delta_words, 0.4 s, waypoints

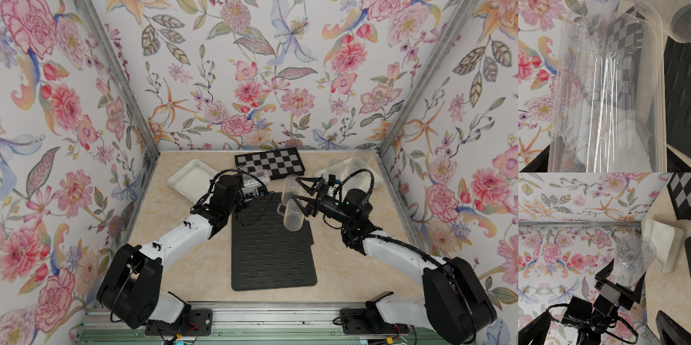R 125 634 453, -82 0 57, 0 100 -1, 91. L -55 698 521, 29 44 85, 23 83 -51, 75. Camera 901, 0 77 64, 100 0 0

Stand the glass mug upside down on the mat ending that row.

R right 0 open 1 L right 55 up 60 near 22 tipaway 11 cw 20 tipleft 6 close 41
